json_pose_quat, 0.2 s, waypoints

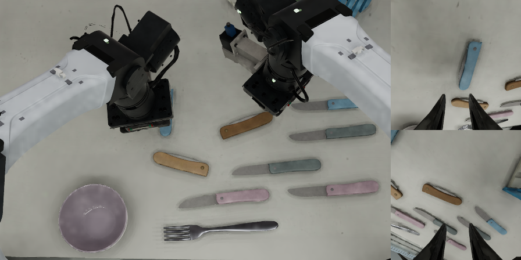R 314 -117 95, 4 2 -100, 75 -66 2, 35. L 289 83 45, 3 -14 -99, 13 -98 14, 36. Camera -2 -3 853, 32 1 -95, 1 -100 -1
{"right": {"position": [0.314, -0.117, 0.095], "rotation": [0.001, -0.912, -0.410, -0.022], "gripper": 0.035}, "left": {"position": [0.289, 0.083, 0.045], "rotation": [0.072, 0.995, 0.067, 0.010], "gripper": 0.036}}

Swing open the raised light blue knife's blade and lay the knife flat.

{"right": {"position": [0.303, -0.079, 0.081], "rotation": [-0.002, -0.935, -0.354, -0.003], "gripper": 0.036}, "left": {"position": [0.304, 0.092, 0.061], "rotation": [0.128, 0.984, 0.109, 0.049]}}
